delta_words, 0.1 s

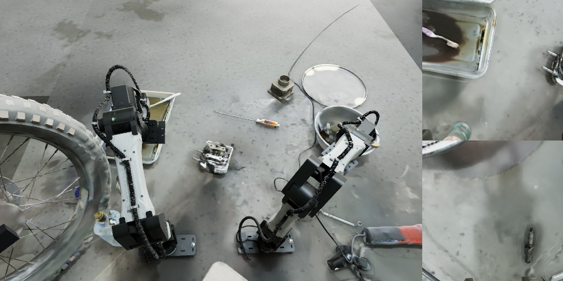R 446 829 439, 16 97 17, 60 4 -80, 33. L -210 653 460, -1 88 48, 100 0 0, 94. Camera 968, 0 83 56, 100 1 0

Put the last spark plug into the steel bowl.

R left 15 up 6 near 40 tipnear 1 cw 2 tipright 1 open 1 L right 0
